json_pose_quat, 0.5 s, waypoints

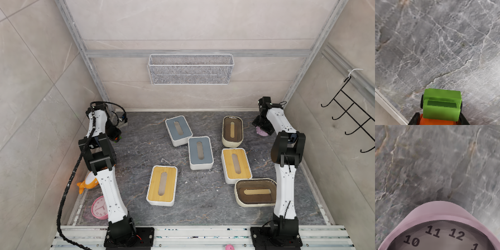R 543 -394 53, 22 -29 -93, -73 -68 4, 79. L 467 470 69, 10 2 -99, -54 -84 -7, 33. Camera -121 62 881, 65 0 -76, 0 -100 0
{"right": {"position": [0.543, -0.394, 0.053], "rotation": [0.090, 0.903, -0.387, 0.162], "gripper": 0.079}, "left": {"position": [0.467, 0.470, 0.069], "rotation": [0.026, -0.957, 0.284, -0.044], "gripper": 0.033}}

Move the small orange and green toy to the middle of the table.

{"right": {"position": [0.531, -0.390, 0.105], "rotation": [0.086, 0.901, -0.384, 0.183], "gripper": 0.074}, "left": {"position": [0.457, 0.466, 0.103], "rotation": [0.020, -0.958, 0.285, -0.035], "gripper": 0.028}}
